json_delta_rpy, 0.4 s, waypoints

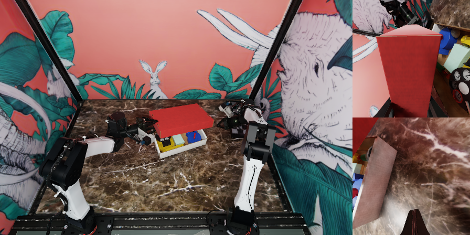R 494 -314 49, 28 63 -72, 53 -73 -44, 0. L 409 35 167, 38 -91 -16, -28 5 -96, 43. Camera -126 -58 870, 64 -1 -77, -1 -100 0

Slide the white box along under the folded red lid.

{"right": {"position": {"x": 0.2, "y": 6.7, "z": 14.0}, "rotation": {"roll": 1.7, "pitch": -1.9, "yaw": 1.7}}, "left": {"position": {"x": 4.7, "y": -8.0, "z": -3.3}, "rotation": {"roll": 0.2, "pitch": -0.4, "yaw": -0.6}, "grip": 0.00}}
